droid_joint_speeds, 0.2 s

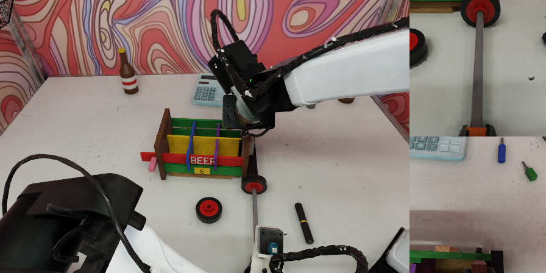R joints 40 91 58 -20 29 34, 354 -114 111, 71 -5 -70, -7 -100 0, 10. L joints -102 135 92 -59 -61 -102, 63 -111 26, 88 -7 -47, -10 -100 -2, 14. Camera -127 -34 495, 74 2 -68, 0 -100 -3

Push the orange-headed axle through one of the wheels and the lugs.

[0.00, 0.00, 0.00, 0.00, 0.00, 0.00, 1.00, 0.06, -0.06, 0.04, 0.00, 0.08, 0.11, 1.00]
